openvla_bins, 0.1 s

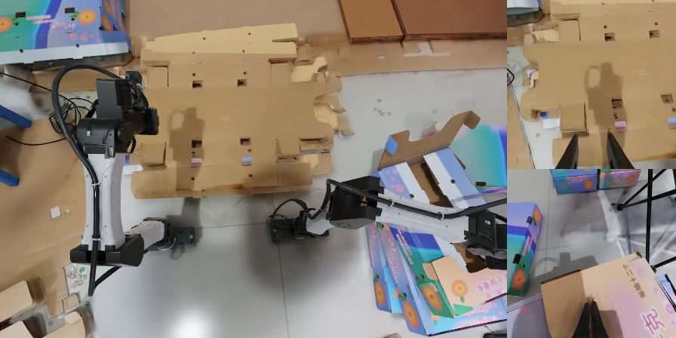R 635 201 707, 78 28 57, -7 93 -36, 0. L -285 -140 768, -1 -31 95, 100 2 2, 25. Camera 1017, 3 -36 -93

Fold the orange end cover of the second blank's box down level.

128 128 129 128 128 128 0 128 128 128 128 128 128 71
